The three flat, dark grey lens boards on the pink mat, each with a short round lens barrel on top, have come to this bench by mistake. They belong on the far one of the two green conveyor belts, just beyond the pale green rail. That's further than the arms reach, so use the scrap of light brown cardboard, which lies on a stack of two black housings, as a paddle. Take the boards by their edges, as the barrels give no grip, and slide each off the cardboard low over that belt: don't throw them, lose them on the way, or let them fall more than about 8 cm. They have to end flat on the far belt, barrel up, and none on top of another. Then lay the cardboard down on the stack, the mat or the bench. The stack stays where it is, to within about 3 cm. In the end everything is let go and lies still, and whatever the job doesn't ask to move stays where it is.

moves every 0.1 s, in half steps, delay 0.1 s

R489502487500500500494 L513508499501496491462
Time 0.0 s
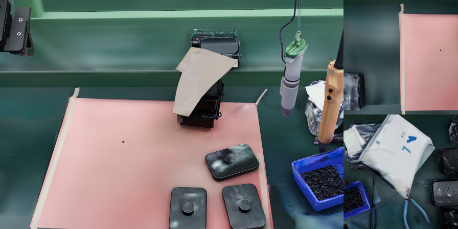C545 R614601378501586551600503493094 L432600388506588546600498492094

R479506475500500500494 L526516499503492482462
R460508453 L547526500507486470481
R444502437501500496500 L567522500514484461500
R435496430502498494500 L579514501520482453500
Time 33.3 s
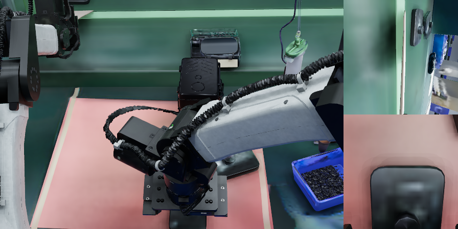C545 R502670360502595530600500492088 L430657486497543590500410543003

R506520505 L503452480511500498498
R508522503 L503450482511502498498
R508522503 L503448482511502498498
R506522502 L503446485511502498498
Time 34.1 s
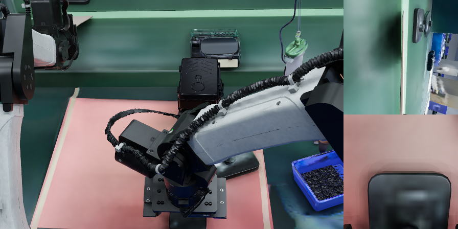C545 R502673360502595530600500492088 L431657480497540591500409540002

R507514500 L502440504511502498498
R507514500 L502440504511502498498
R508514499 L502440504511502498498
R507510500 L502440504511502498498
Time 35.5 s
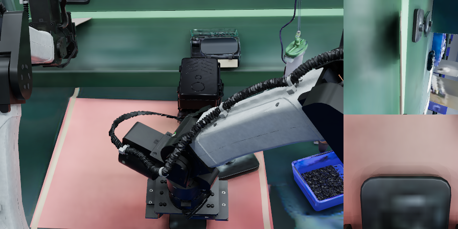C545 R503674361501595530600501492088 L430655478497542591499409542002

L500472510510500500498
L501480508507500500498
L501486506
L501490506
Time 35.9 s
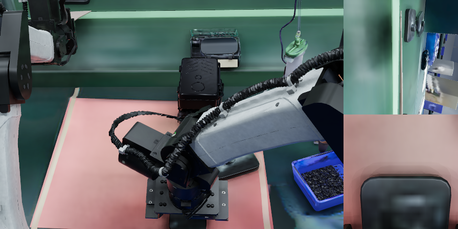C545 R503674361501595530600501492088 L430652479497538592499408538002

L500492503
L500494503
L500496503
L500496503
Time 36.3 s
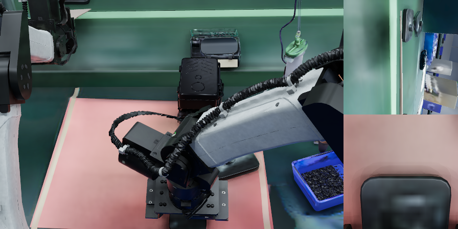C545 R503674361501595530600501492088 L430651479497537593499407537002

hold
hold
hold
hold
R500500500500500500462 L505498484503508500498
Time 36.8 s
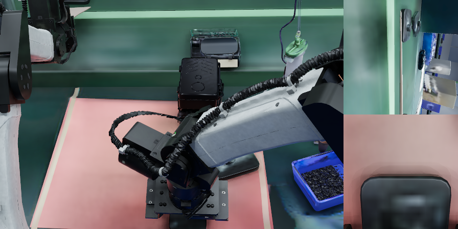C545 R503674361501595530600501492088 L430651480497537593499407537002

R500500500500500500462 L509494467508514499498
R499500502500500500480 L513488438514524498498
R500500500500500500486 L517490419517532497498
R500500500500500500486 L515496439514526498498
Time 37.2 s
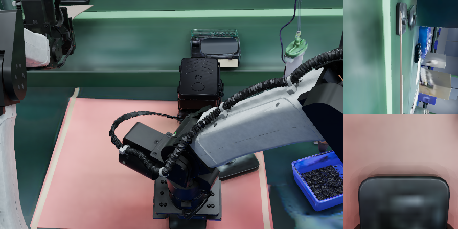C545 R503674361502595530600501492065 L431648474503533594499406533002

R500484500500500500486 L522490439518530499498
R500468500 L531488431520536500498
R500466500 L527498436514532501498
R500440507 L525490432517534500498
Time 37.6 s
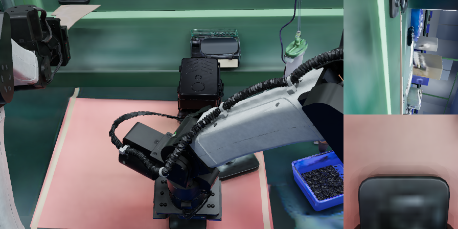C545 R503674360502595530600500492065 L433646464516525596500403525002

R495414516502496501490 L527484426523536499498
R491412519502496504490 L528494431517530500498
R491402533505492506490 L529494430517532500498
R497400542504488505490 L534490423520536500498
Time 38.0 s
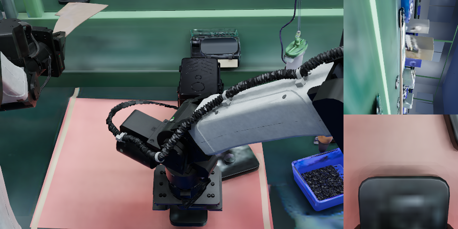C545 R504668362504596529600498493065 L434642455529516595500401516002

R499412539502488504490 L529496430516532499498
R497406545504486505490 L531496424516534499498
R499402546502482504490 L539496417514538498498
R497412538502482504490 L537502423508534499498
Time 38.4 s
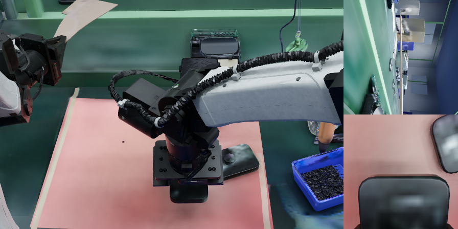C545 R504660368502596528600498497065 L437640446542507591501400507002

R498408543504482505490 L541506421507538498498
R501412540502480501490 L545508414507540498498
R498420536502482501490 L542516422502536497498
R498420543502482501490 L546520417500538497498
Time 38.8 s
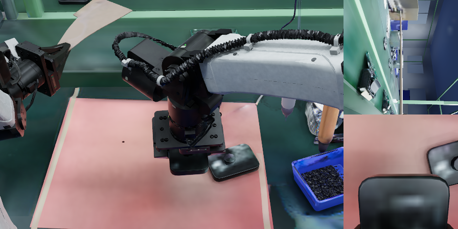C545 R504649376499596530600500503065 L442637437556501583501400501002

R503428544498480499490 L551518413497540498498
R503442537498482499490 L545522421494534498498
R502446548500482500490 L546522417494538498498
R502452556498480499490 L548526414494540498498
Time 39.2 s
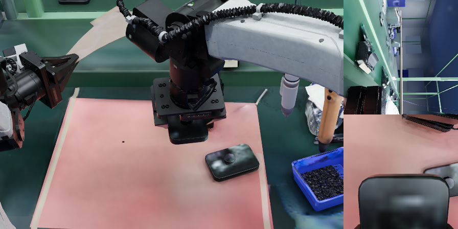C545 R504640384496595530599501510065 L448636427569499573501400498002

R498460553498482499490 L539530422492534497498
R500470562500482500490 L544530416491536499498
R503480564500480500490 L546528410491540499498
R498482558499484502490 L539526419491534499498
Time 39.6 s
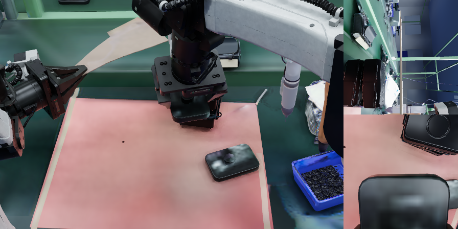C545 R504636393495596529599500517065 L454637418580499560500400498002

R499484566500484503490 L543526417492536497498
R496482566500482503490 L544528416491536499498
R494480560502482504490 L541530421490534497498
R497484555503484502490 L535526432490528497498
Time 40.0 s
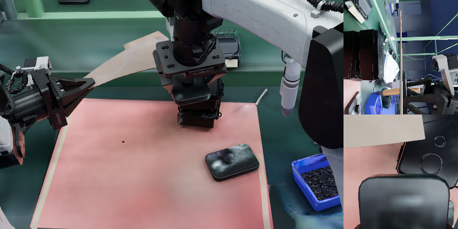C545 R505637405494596528597500523065 L458637409588498548500400496002

R497488545503486502490 L532526439490526497498
R496492554506490502490 L534526436490528497498
R495494561509494504490 L537524433490532497498
R494494562511496505490 L540524432490534497498
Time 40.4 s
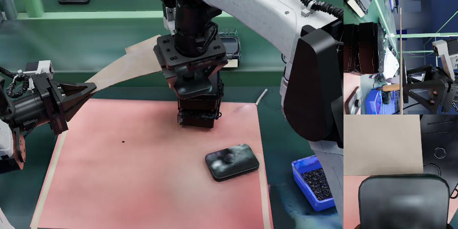C545 R505637407493597522595500530065 L459638407588498547500400497002

R496498556514500505490 L538522434491534499498
R497504555515502506490 L538522434491534499498
R497510552515504506490 L538522434491534499498
R497516555516504505490 L537522436491534499498
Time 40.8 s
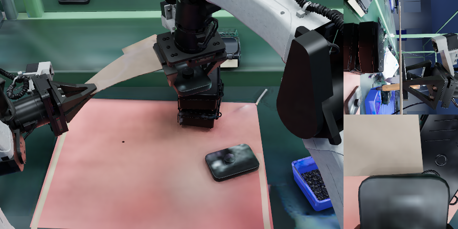C545 R505637409492598520594500533065 L459638406588498547499400497002

R496518556518504506490 L538520438493534500498
R494512555518504506490 L536520440493534500498
R493504554520504507490 L533516445493532500498
R490490547518504506490 L516516467493518500498
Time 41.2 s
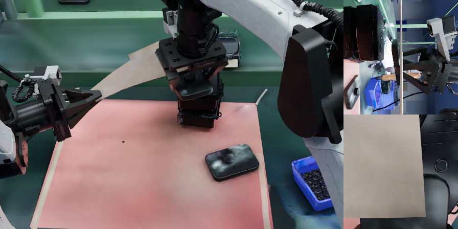C545 R506641410493598519594500533065 L463638402592498539499400498002

R488482543520502507490 L505514479493510500498
R488480543520504507490 L506514482493510500498
R487480545521504508490 L506512482491508499498
R487480545521504508490 L503512485491508499498
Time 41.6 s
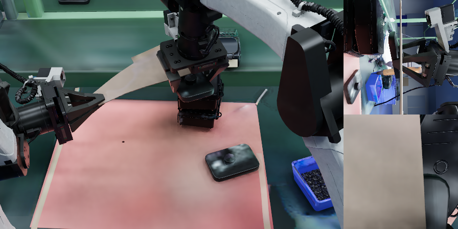C545 R507642410493598518594500533065 L463639400593499537500400497002

R488480543520504507490 L504510488491506499498
R488478541520504507490 L503508490492506497498
R489478539520504507490 L503508490494506498498
R488478536518504506490 L503506490494506498498
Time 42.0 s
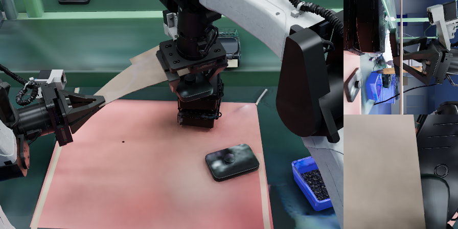C545 R506642411493598519594500533065 L464639400593499537500400499002

R492480531515504506490 L504506491496506499498
R494480525514504505490 L504506491496506499498
R496484519511502505490 L504506491496506499498
R498484516509502504490 L504506491496506499498
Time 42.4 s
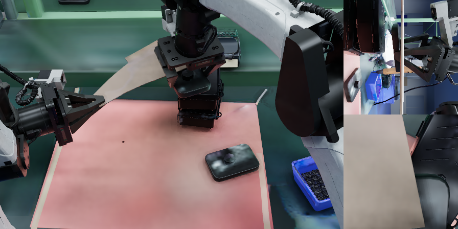C545 R505642414492597523594500533065 L463639400593499537499400499002

R500486510506502502490 L503506490496508499498
R501488506 L504506488496508499498
R502488504 L504506488496508499498
R502490504 L504504488497508498498
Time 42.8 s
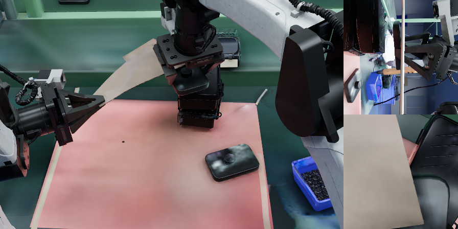C545 R504641415491596525594500533065 L463639400593499537500400498002

R503490502 L504504488496508499498
R503494500 L504506488494508498498
R504498498 L504510488494508498498
R504498498 L504508488494508498498
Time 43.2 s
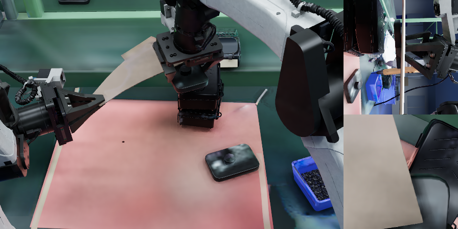C545 R504640416491596526594500533065 L463639400593499537500400497003

R504498498 L504510488494508498498
R504498498 L504510488494508498498
R504498498 L504510488494508498498
R504500498 L504510488494508498498
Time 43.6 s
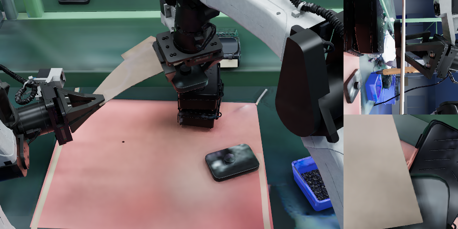C545 R504640416490596526594500533065 L463639400593499537500400497003

R505500496 L505512489491508499498
R505500496 L504512488491508499498
R505500496 L503512490491508499498
R505500496 L504510488494508498498
R510502480 L502508501494500498498
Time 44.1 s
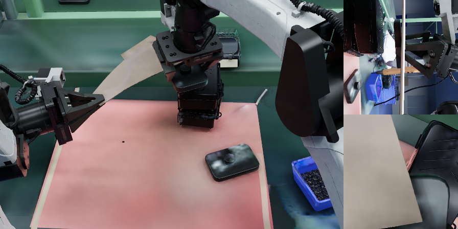C545 R504640416490596527595500533065 L463639400593499537500400497002

R516502465 L501504513492492497498
R523502448 L496502532492480497498
R528500438 L491496553494464498498
R518480449 L484492570494454498498
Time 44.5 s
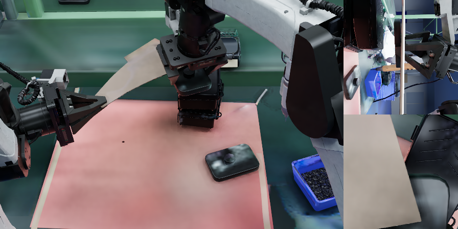C545 R506641413491595529595500530065 L465639398594499534499400498002

R509460457494494498490 L473488584496444499498
R496436468491492499490 L465492586496442499498
R492414470490490500490 L463498582494444498498
R490436466487490498490 L461508578490448497497
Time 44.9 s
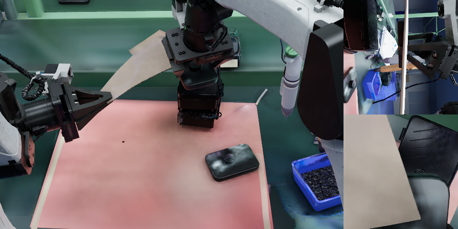C545 R508634414491594534596499528065 L467635399594498535500400493004

R493460462481490496490 L488526571482444494495
R494470464479490495490 L517538562475442494495
R491476461480488497490 L541544559473438493494
R481488449480484500490 L550548554472438494494
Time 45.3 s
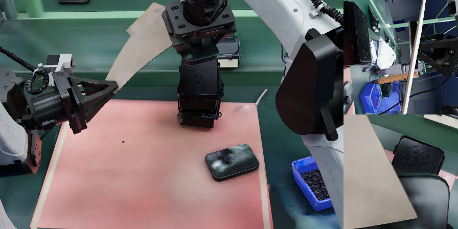C545 R510624418494593535597497525065 L471632402591495542501401487006

R469502440480482503490 L556556546471440496494
R448506442481478509490 L529556548468444499494
R426506441482474514490 L531556545469446502494
R412506438481472519490 L539558541468448504494
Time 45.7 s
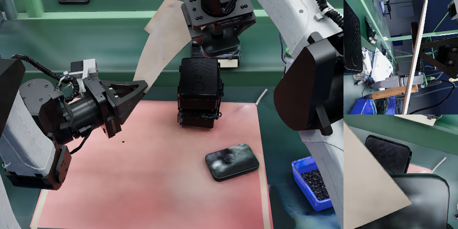C545 R520622420504593536598489518065 L483632401585492552498401487006

R405510433477470521490 L546560539468450506494
R393514427475466524490 L551564532467452508494
R379518419473462527490 L529566531469460509494
R369520415470460530490 L509566531469466512494
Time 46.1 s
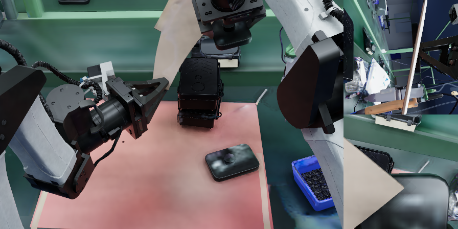C545 R525621423511591540598483512065 L493631401578490562496401488006

R362522411469458532490 L495568531469474512494
R361522409466456532490 L493568530469478512494
R362524407466456532490 L493568530471478513494
R362522407466456532490 L493568530471478513494
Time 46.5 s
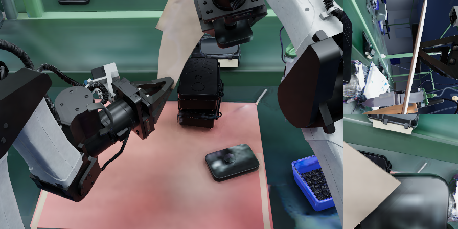C545 R526620423511591541598483511065 L494631401575489565496401488006

R362522407466456532490 L493568530469478512494
R364524405466456530490 L493568530469478512494
R364524405466456530490 L493568530469478512494
R364524405466456530490 L493568530471478513494
R364524405466456530490 L493568530471478513494
R364524405466456530490 L492568529469478512494
R364524405465456531490 L492568529469478512494
R500500500500500500490 L500500500500500500494
hold
R491502496
R480502493498494503490 L498510506494496501495
R480502493498494503490 L496514509493492502495
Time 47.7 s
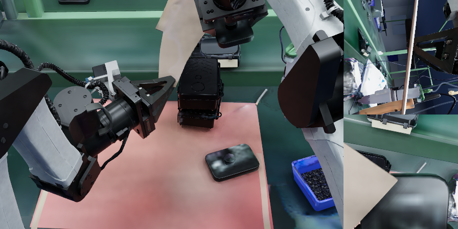C545 R526620423512591541598482511065 L495629400577487562495401486005

R479502495498494503490 L495516511493492502495
R478508493498494503490 L495520511490492503496
R476514492494492501490 L495526514488490503496
R476520492494492501490 L494530515485490504496
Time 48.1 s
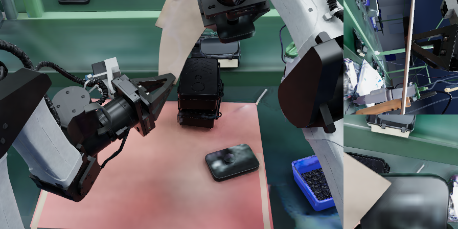C545 R527618424512590543598483509065 L495628400578484561494402482004

R480516493494494501490 L494528515486490505496
R483516493494494501490 L494528515486490505496
R484506491495494504490 L493522512489492502496
R484506491495494504490 L493522512489492502496
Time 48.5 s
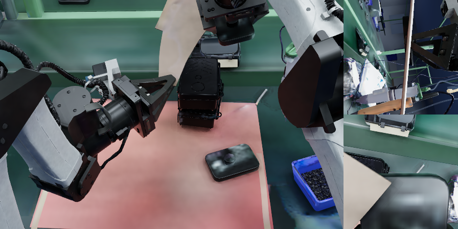C545 R527620424512590542598482509065 L495629400578486561494401484004

R485504489495494504490 L495520511489492502496
R485504489496494502490 L495520511490492503496
R487504491496494502490 L495520511490494503496
R488506489494496501490 L495520511490494503496
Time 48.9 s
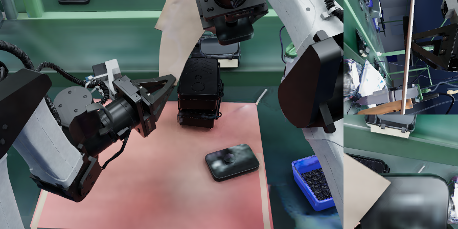C545 R526620425512590543598482509065 L495629400577486562494401484004

R489504487494496501490 L494520508490496503496
R492504487494496501490 L494520508490496503496
R493502485494496501490 L497520508490496503496
R496502485494496501490 L497518508492498504496
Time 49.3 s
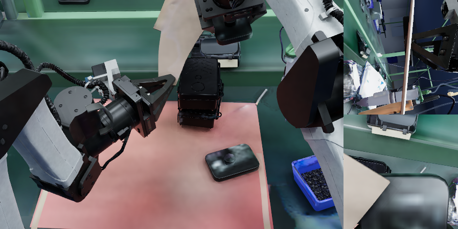C545 R526620425512589543598483509065 L495629400576486563495401485004

R496502485494496501490 L497518508492498504496
R496522485494496501490 L498512506492498504496
R496536485 L498500506493498502496
R496538485 L494484508
R496518492506498505490 L490460510
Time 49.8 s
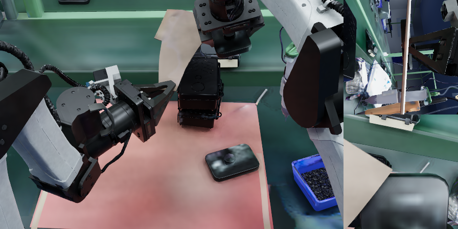C545 R526629424514592538598481511065 L495633401576493564498400492003

R497492498510498507490 L481448516511498495497
R500480500511500505490 L475442521515498493497
R503474500508500503490 L480440520519500491497
R512474497 L482442521519500491497
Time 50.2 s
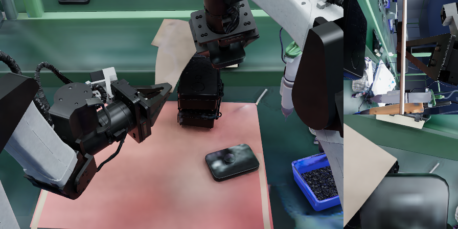C545 R523633424510591539598484512065 L492634401576498565500400496003

R518474493 L482444521519500491497
R519474491 L481444523519500491497
R520476493 L478444526519498491497
R520480493 L476448527516496492497
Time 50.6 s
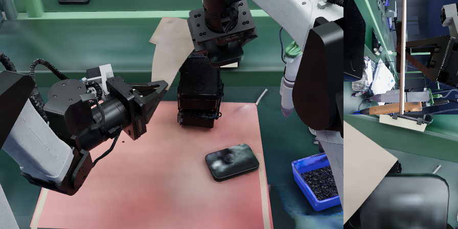C545 R523632424509591540598485512065 L491633402578497563500400495003

R518488493 L474454528516496492498
R516496495 L476460527513492492498
R514500498 L478462526510490493498
R514504498 L478466526510488493498
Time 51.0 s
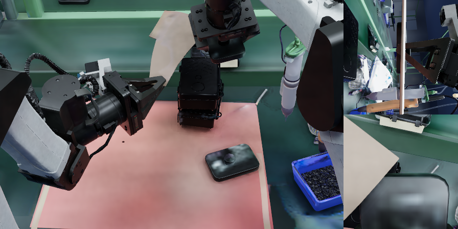C545 R523629423508590542598485512065 L490631402580495560499400493003

R513504499 L478466526510488493498
R511504498 L478466526512488494498
R510504500 L477466528512488494498
R510504500 L478466526512488494498
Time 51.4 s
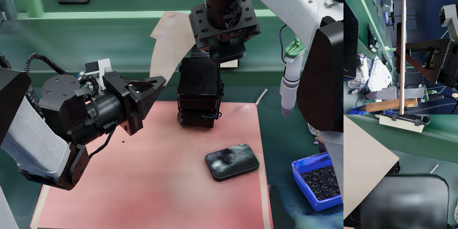C545 R523629423509591542598485513065 L490631402580495560498400494003

R510504500 L483468523512490494498
R509506501 L492466511515494496498
R505520504495502496490 L503436500529500494498
R502530504494502495490 L505426496535502493498
